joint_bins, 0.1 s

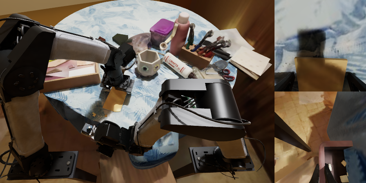R joints 81 125 52 28 8 7, 95 150 -48, 24 67 -71, 94 -34 0, 10. L joints -39 116 76 -43 -4 -24, 312 67 14, 14 -3 -99, -26 -96 -1, 94. Camera -84 8 558, 57 -4 -82, -4 -100 2

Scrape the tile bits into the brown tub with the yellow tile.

128 128 128 128 128 128 0 128 128 128 128 128 128 254
